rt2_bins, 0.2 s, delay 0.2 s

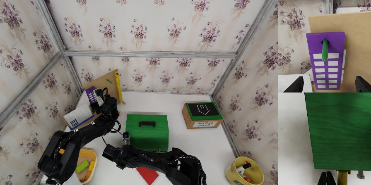R 237 104 41, 52 1 -85, 5 -100 2, 0. L 466 301 248, 71 70 -8, 70 -72 -4, 76. Camera -55 17 851, 69 4 -72, 5 -100 -1

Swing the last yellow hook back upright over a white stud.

0 128 128 129 128 128 127 255 128 128 128 128 128 128 44
